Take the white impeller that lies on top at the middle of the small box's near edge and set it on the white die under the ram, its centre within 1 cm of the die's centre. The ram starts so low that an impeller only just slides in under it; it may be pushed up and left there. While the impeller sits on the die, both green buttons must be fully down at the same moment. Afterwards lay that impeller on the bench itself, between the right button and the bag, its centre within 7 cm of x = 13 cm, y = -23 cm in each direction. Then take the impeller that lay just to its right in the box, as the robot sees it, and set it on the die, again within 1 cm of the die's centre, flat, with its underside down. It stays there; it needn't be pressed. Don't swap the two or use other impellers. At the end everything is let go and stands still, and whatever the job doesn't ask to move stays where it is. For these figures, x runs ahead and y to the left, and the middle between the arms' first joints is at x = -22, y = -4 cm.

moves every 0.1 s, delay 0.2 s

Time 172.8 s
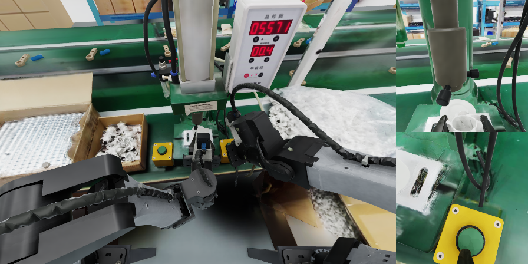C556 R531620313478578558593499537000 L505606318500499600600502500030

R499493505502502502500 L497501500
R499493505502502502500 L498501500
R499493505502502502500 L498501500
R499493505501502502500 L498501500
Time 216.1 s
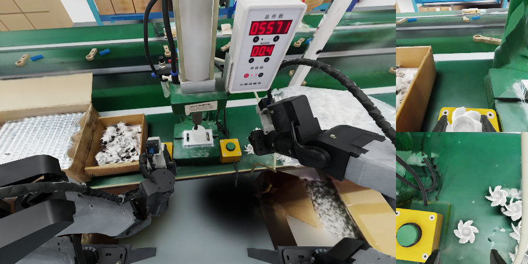C556 R550613317489579561598499518046 L471620315488518598599503512031

L537475494498502502490
L550475494499504502490
L563479499500507500490
L568483505501510499490
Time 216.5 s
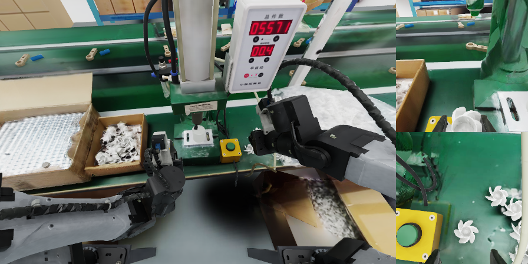C556 R550613317489579561598499518046 L480610314491517598600502509031

L557496516500508501490
L546503524500507502490
L530507527500506502490
L519507530500504501490
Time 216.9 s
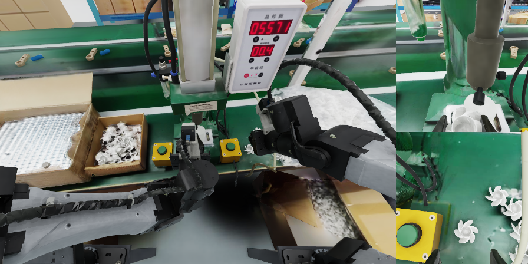C556 R550613317489579561598499518046 L499603316499515599600499501031

L510508526
L509507522500502500490
L507509513500502500490
L505510508499501500490
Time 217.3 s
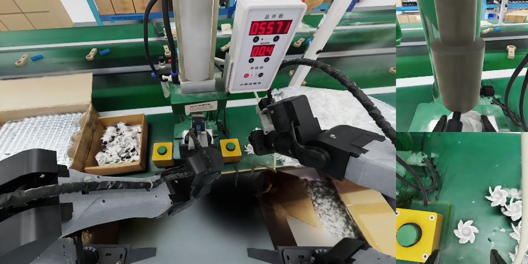C556 R550613317489579561598499518046 L503605323500515599600501500031

L504509505
L503508504499500501490
L503508504
L503508504
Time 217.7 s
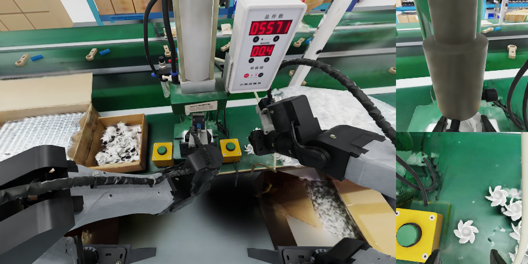C556 R550613317489579561598499518046 L503606325500515599600501500031

L503508504
L503508504
L503506503
L502503503
L502503502
L501503501
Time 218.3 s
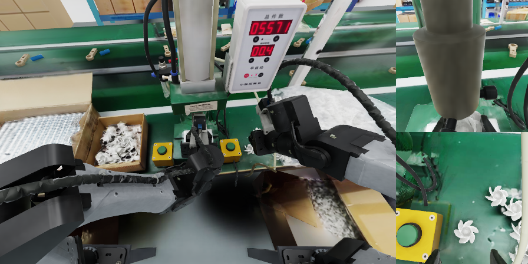C556 R550613317489579561598499518046 L503607325500515599600502500031

L501503501
L501503501
L501503501
L501503501
L501503501
L501503501
L501503501
L501503500
L501502500
L500502500
L500502500499501500534
L500502499499501500534
L500502499499500500529
hold
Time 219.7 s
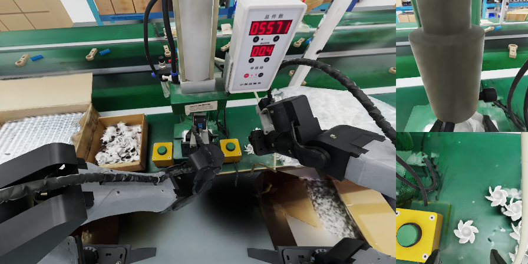C556 R550613317489579561598499518046 L504607326500515599600502500048

hold
hold
L500498499
L500498499
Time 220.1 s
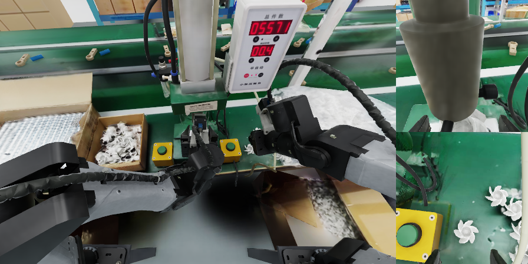C556 R550613317489579561598499518046 L504608326500516599600502499063

L500497499
L498499498
L497500497500499501500
L495501496
L494502495499498501500
L492501487500497501500
L491500479500496501500
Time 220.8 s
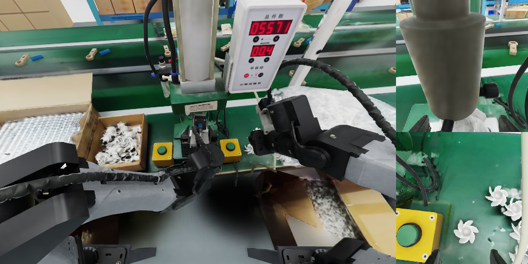C556 R550613317489579561598499518046 L504609326500517599600502499063

L491498471500497501500
L492493466
L492488469
L492486474502498498500
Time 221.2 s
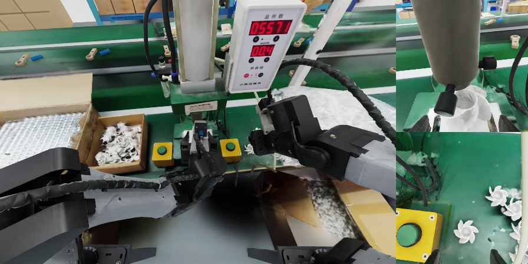C556 R550613317489579561598499518046 L503611321499518598600505500063

L494488484502499498500
L496490491
L497490496502499498500
L497489496
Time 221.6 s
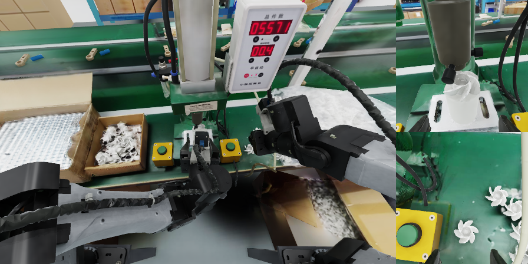C556 R550613317489579561598499518046 L504609314500518598600504499063

L497489496502500498500
L497489496502500498500
L497489497502500498500
L497489496502500498500
L497489496502500497500
L498489496502500497500
L497489497502500498500
L497489497502500498500
L498489496502500497500
L497489496502500498500
L497489496502500498500
L497489496502500498500
L497490496502500498500
L497489496502500498500
L498490497
L497493497
L497494497
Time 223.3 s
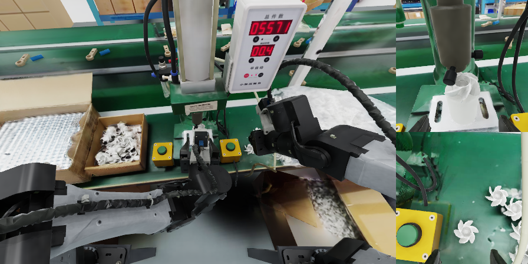C556 R550613317489579561598499518046 L504608314500517599600503499063

L497494498
L497494497
L497494497
L497494497
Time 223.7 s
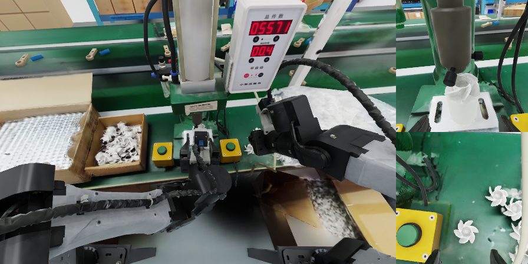C556 R550613317489579561598499518046 L504608314500517599600503499063

L497494497
L497494498
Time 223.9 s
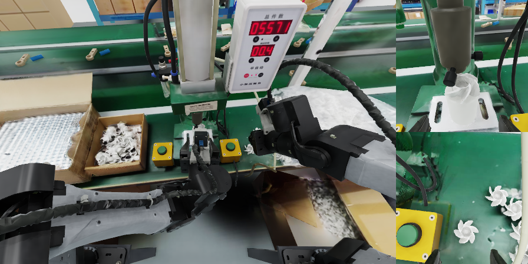C556 R550613317489579561598499518046 L504608314500517599600503499063

done
